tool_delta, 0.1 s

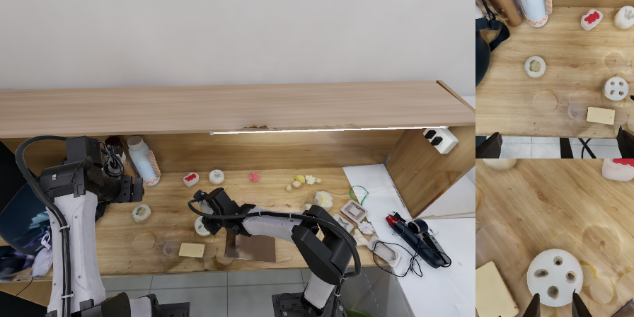R -117 761 421, -54 73 42, 61 0 79, 24. L -325 537 378, -5 86 50, 100 1 8, 92. Camera 864, 0 72 69, 100 0 0

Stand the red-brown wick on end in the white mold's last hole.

R505500497500502500501 L500500500500500500500
